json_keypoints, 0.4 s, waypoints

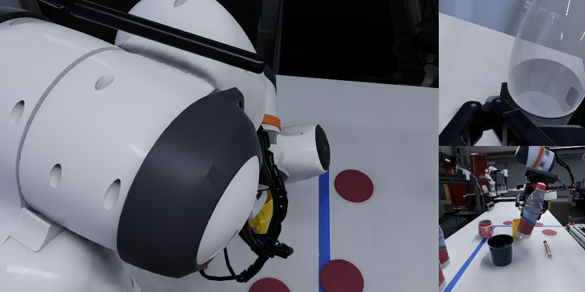R 340 32 180, 11 80 -60, 95 9 29, 67. Camera -124 -132 938, 60 6 -80, 10 -99 0
{"arm": {"points": [327.4, -63.4, 251.6, 298.6, 28.4, 167.7, 381.4, 36.0, 192.6]}}

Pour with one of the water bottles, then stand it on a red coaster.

{"arm": {"points": [393.5, -144.7, 274.5, 424.1, -71.1, 181.9, 461.5, -66.4, 209.9]}}
